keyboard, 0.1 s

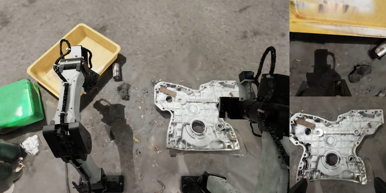R 306 579 207, -2 89 45, 100 2 0, 94. L -249 735 358, -6 98 18, 52 -12 84, 10. Camera 885, 0 92 38, 100 0 0

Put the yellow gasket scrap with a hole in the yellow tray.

L> a12 w7 e1 x10
